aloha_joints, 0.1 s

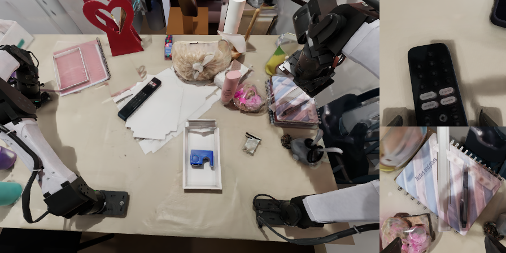R joints 9 101 89 -66 26 61, 378 -325 181, 27 -39 -88, -82 -58 1, 80. L joints 36 152 130 -64 -41 -82, 356 702 18, -34 57 -75, 87 50 -1, 72. Camera 57 -10 580, 37 4 -93, 5 -100 -2
[0.625, 2.658, 2.277, -1.121, -0.714, -1.431, 0.78, 0.154, 1.758, 1.562, -1.157, 0.456, 1.060, 0.87]

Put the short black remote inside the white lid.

[0.625, 2.655, 2.268, -1.118, -0.714, -1.431, 0.80, 0.154, 1.758, 1.562, -1.157, 0.456, 1.060, 0.87]
